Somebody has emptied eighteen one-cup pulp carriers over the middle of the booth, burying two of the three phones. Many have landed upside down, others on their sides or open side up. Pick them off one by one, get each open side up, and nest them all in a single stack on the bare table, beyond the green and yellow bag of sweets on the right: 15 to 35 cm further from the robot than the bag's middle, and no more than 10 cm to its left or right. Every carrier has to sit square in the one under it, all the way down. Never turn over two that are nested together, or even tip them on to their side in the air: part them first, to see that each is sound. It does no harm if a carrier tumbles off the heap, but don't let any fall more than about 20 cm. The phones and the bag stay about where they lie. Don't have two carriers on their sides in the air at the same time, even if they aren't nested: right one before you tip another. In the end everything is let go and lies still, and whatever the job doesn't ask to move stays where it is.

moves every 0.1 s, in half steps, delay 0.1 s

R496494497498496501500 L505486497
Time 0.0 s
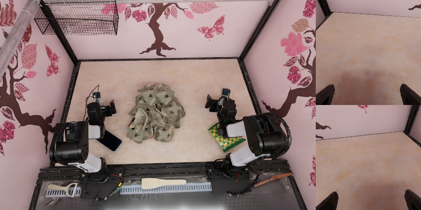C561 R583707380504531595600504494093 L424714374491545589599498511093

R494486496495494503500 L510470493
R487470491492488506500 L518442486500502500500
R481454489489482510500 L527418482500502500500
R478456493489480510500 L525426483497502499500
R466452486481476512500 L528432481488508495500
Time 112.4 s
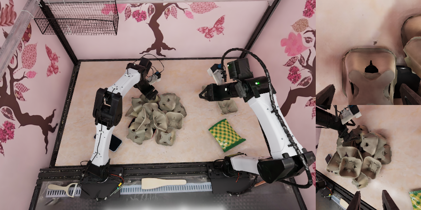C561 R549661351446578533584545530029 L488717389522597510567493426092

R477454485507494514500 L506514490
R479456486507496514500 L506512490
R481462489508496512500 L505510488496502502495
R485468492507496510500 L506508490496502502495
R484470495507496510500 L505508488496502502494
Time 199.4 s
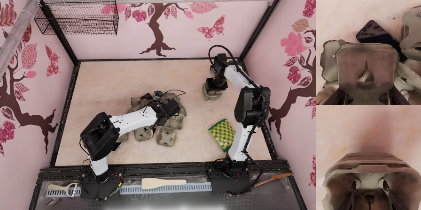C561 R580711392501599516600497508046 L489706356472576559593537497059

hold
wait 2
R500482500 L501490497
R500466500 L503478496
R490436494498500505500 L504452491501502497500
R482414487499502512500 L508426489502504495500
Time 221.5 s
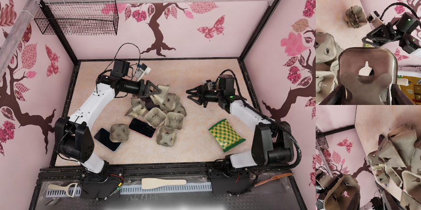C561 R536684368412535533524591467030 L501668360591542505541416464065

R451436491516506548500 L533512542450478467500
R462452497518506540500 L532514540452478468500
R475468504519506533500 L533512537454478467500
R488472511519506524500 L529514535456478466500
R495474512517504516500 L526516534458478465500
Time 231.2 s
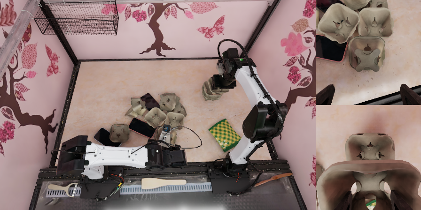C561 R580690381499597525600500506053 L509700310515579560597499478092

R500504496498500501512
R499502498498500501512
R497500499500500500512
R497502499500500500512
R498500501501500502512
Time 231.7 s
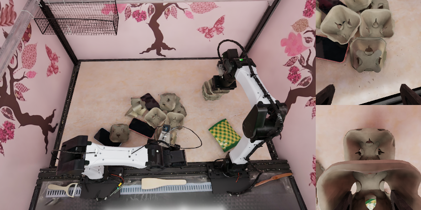C561 R580690380499597523600500505053 L508700310514578560598499478092

R498500501500500500512
R498506514500500500512 L503510505
R498512528500500500512 L506518512
R498526553502500499512 L511540526
R495528570504500498512 L515556537
R495518565508500498512 L515550533
R497520551509502500512 L522544529
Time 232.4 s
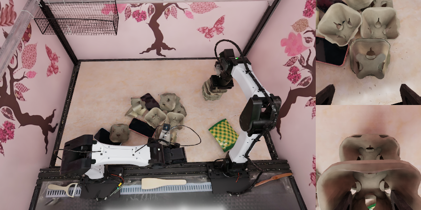C561 R580697386499598519600500505053 L508705314511578561598502479092

R500520536509502500512 L525536523498504492500
R500522531509502500512 L523536524496504493500
R499524525506500499512 L520530517495504496500
R498528514504500500512 L517524511495504496500
R500526509504500498512 L515520508495504496500
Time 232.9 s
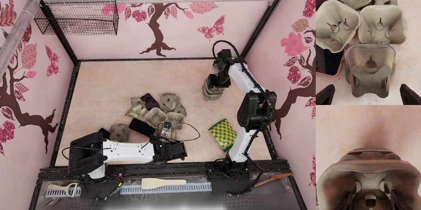C561 R579701391499598521600500505053 L510712319512578562598502480092

R500524509504500498512 L513520507495504496500
R500520509504500500512 L511520508496504497500
R501518511504502500512 L510520506496504497500
R500520509502502499512 L510520506495504498500
R499520507504500498512 L508520507495502498500
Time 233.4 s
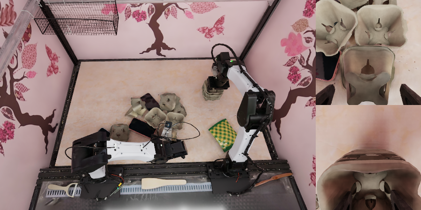C561 R579706391499598522600500505053 L511714321513577562598501479092

R499516507502500499512 L506516504495502498495
R500512504502502499512 L507512501495504498495
R501504506502502499512 L506510499495504496494
R501504506502502499512 L505510497495504496494
R502504504502502499512 L504508498495502498494
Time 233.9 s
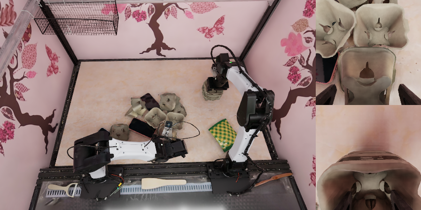C561 R579707391499598522600499505053 L512716322513577562598501479086

R500504504502502499512 L506504499495502498494
R500504504502500499512 L506502499496502497494
R501502502500500500512 L506502499498502496494
R500502500500500500512 L506500499499502498494
R500502500500500500512 L502500499499500498494
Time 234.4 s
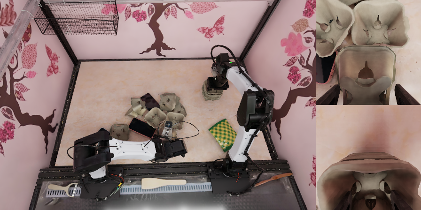C561 R580708392500597523600499505053 L512716321514578561598500478076

R500500500500500500512 L500500500500500500494
R500500500500500500512 L498500501500500500494
R500500500500500500512 L498500501500500500494
R500500500500500500512 L498500501500500500494
R500500500500500500512 L498500501500500500494
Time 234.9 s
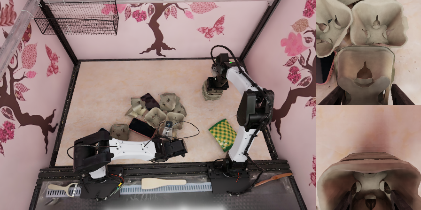C561 R580708392500597523600499505053 L512717321514579560597499478065

R500500500500500500512 L497500499500500500494
R500500500500500500512 L499500498500500500494
R500500500500500500512 L499500498500500500495
R500500500500500500512 L499500498500500500495
R500500500500500500512 L499500498500500500507
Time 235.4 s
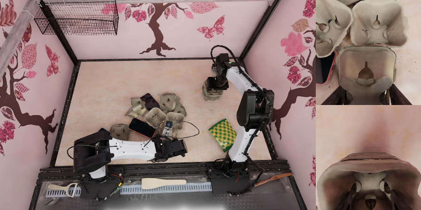C561 R580708392500597523600499505053 L512717321514579560597499478061

R500500500500500500512
R500500500500500500512
R500500500500500500512
R500500500500500500495
R500500500500500500495
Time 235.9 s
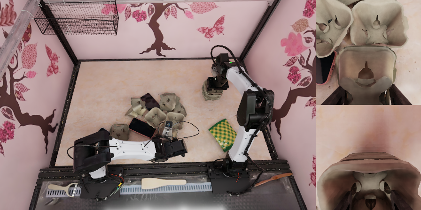C561 R580708392500597523600499505053 L512717321514579560597499478061

R500500500500500500494
R500500500500500500494
R500500500500500500494
R500500500500500500494
L500500500
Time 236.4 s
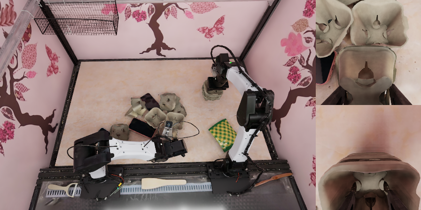C561 R580708392500597523600499505043 L512717321514579560597499478061

hold
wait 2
R500484500 L499490498
R500468500 L499480498
R497440499502502504500 L497454495499500498500
R496412502506504508500 L497430495
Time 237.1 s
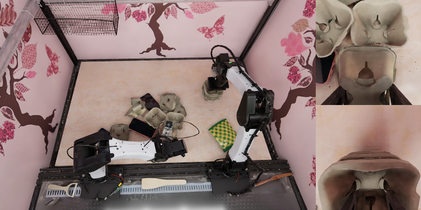C561 R580707392500598522600499505041 L512717321514579560598500478061

R490410498512512519500 L506404499494500483500
R485418488515516526500 L513390503489500470500
R478426480521520536500 L509398509484500461500
R473430478525522544500 L508408516480500456500
R466436482527522549500 L513420520478502453500
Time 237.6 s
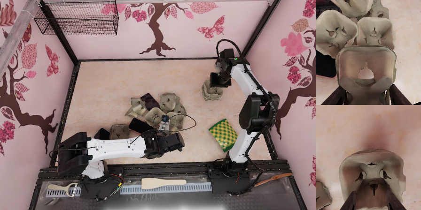C561 R578698390493596527600508496041 L510702322523579556597487480061

R459440490528522551500 L515428521477506451500
R453442492527520553500 L521434523476508449500
R449440492528518555500 L524438526477510447500
R446438492527516558500 L527444527479512446500
R445436490528514560500 L528446528480512443500
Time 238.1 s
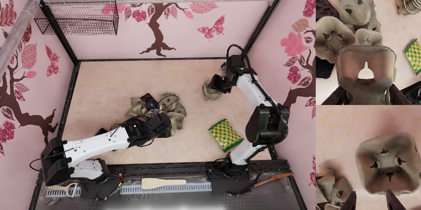C561 R573694385474589538592535483041 L508692328542579545590459488061

R440434488526512561495 L531444529483512441500
R439434486526510561495 L532442533484512438500
R435434484525506562494 L534440536485512436500
R434434480523502562494 L532440540486512433500
R430432477520498562494 L533438542486512433500
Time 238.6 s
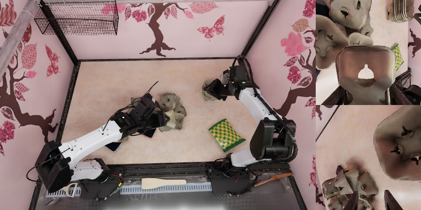C561 R565692378452574547574563476034 L507690336562571535575434499061

R427430476518496562500 L533440542489512434500
R426430473517492563500 L533442544489512434500
R421430468517490563500 L532448544487512435500
R418430463514484562500 L528446546487512435500
R419428460513482561500 L526440547490512433500
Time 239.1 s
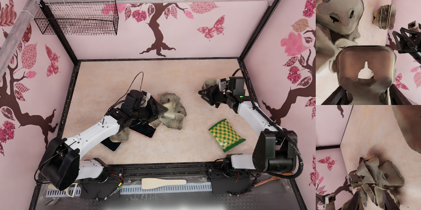C561 R554690371432554550547584473030 L507688345581552528551415513061

R421424460512478559500 L524436546493512434500
R421426455511474557500 L520434544493510434500
R423426454510470555500 L516434541495510437500
R429428453508468552500 L514436536499510440500
R446432465512474541500 L513438525505510453500
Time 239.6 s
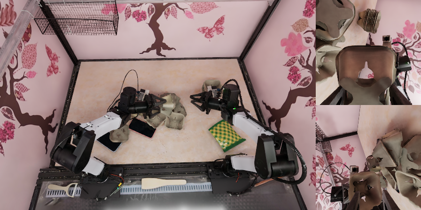C561 R541687363415532542521593471030 L508687354593528524521406528061

R455440469510474533500 L510450515510510461500
R460452471509476527500 L509458509512510471500
R462460470508474525500 L505472506512510476500
R467466470508476521500 L503480505512508480500
R476466479511482517500 L502478504512506485500
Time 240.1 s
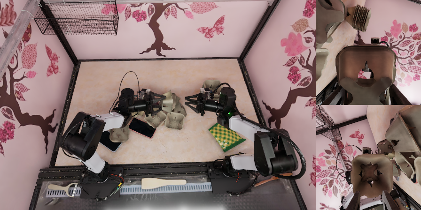C561 R533683358407517532507595469030 L510687358597513522506405532061

R481470480514484513500 L502472504514506488500
R485478483513486512500 L503466501515506490500
R484486481512486510500 L503470501516506492500
R484490481511486508500 L501474502514506493500
R485488483513486507500 L501474502514504493500
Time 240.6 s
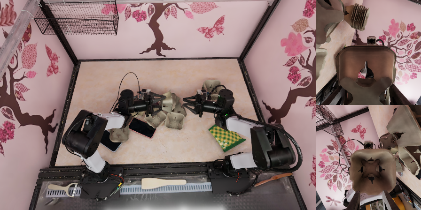C561 R531684356404512527503594467030 L510687358597510522503405531061

R488482486514488506500 L502478504512504494500
R491478487514490506500 L502484504509502495500
R492476488513492504500 L502488504505502497500
R492478488513492504500 L502490504
R493480490513492503500 L503492505
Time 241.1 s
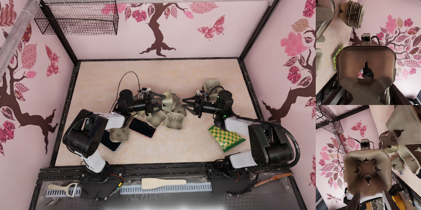C561 R530684356404510525501595467030 L510684357598507520501404527061

R493480490513492503500 L502494504
R495484491511494503500
R496486493510496502500
R498490496507498501500
R499496498
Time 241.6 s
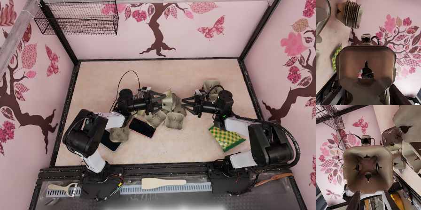C561 R529683355403508523501596471030 L510683358598506520501403526061

hold
hold
hold
hold
hold
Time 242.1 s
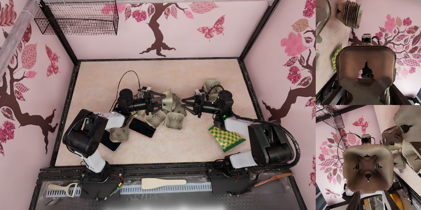C561 R529682354403508522501596472030 L510683358598506520501403526061

hold
hold
hold
hold
hold
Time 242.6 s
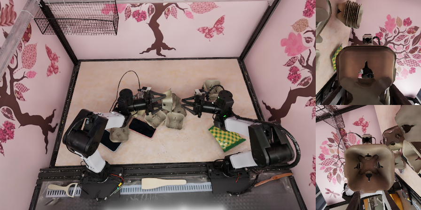C561 R529682354403507522501596473030 L510683358598506520501403526061

hold
hold
R484494504501498502500
R467488506
R442490514503498505500
R426492527504500507500
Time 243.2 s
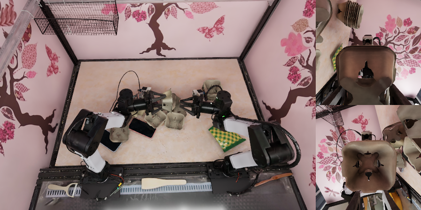C561 R526682353402507519502596473030 L510684358598506520501404526061

R440494533504504507500
R448492535503508505500
R454488537505510504500
R459492534505508504500
R470500529502508504500
